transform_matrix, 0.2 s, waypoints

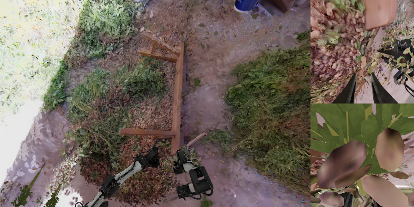R 173 -266 81, 2 42 -91, -100 3 0, 29. L 228 -145 158, -8 -46 -89, -42 -79 45, 32. Camera 70 -101 1520, 44 -8 -89, -18 -98 0
right matrix: -0.027 -1.000 0.015 0.173 -0.905 0.031 0.425 -0.266 -0.425 -0.002 -0.905 0.081; gripper: 0.029
left matrix: 0.902 -0.424 -0.081 0.228 -0.412 -0.788 -0.458 -0.145 0.130 0.447 -0.885 0.158; gripper: 0.032

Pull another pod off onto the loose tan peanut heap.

right matrix: -0.026 -1.000 0.016 0.173 -0.905 0.030 0.425 -0.266 -0.425 -0.003 -0.905 0.081; gripper: 0.000
left matrix: 0.902 -0.426 -0.072 0.230 -0.408 -0.785 -0.466 -0.146 0.142 0.449 -0.882 0.159
